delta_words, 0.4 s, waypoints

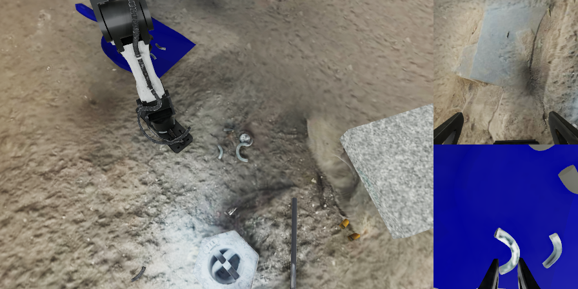R -248 748 614, 0 100 -1, 51 1 86, 20. L 219 464 -416, -34 89 -30, -68 -1 74, 94. Camera 772, 0 92 39, 100 0 0

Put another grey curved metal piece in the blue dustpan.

R up 11 open 11 L right 0 tipaway 0
